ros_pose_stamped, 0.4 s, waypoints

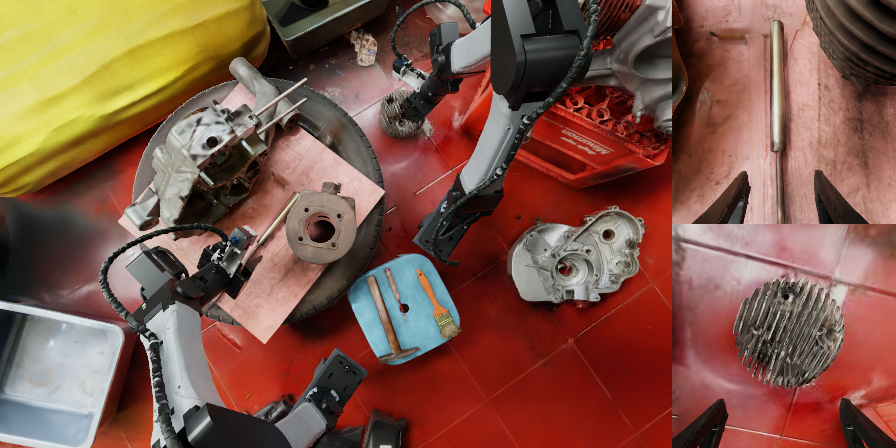R 228 -465 134, 19 -2 -98, -12 -99 -1, 82. L 312 90 271, -3 -64 -77, -100 4 1, 48. Camera 150 0 971, 7 -10 -99, -80 -60 0
right_pose: {position: {x: 0.2279, y: -0.4654, z: 0.1341}, orientation: {x: 0.994, y: -0.059, z: 0.096, w: 0.002}}
right_gripper: {position: 0.0821}
left_pose: {position: {x: 0.3120, y: 0.0904, z: 0.2708}, orientation: {x: 0.654, y: -0.676, z: 0.231, w: 0.249}}
left_gripper: {position: 0.0479}

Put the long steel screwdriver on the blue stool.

right_pose: {position: {x: 0.2280, y: -0.4656, z: 0.1342}, orientation: {x: 0.994, y: -0.059, z: 0.096, w: 0.003}}
right_gripper: {position: 0.0829}
left_pose: {position: {x: 0.3122, y: 0.0859, z: 0.2636}, orientation: {x: 0.656, y: -0.673, z: 0.236, w: 0.246}}
left_gripper: {position: 0.0486}
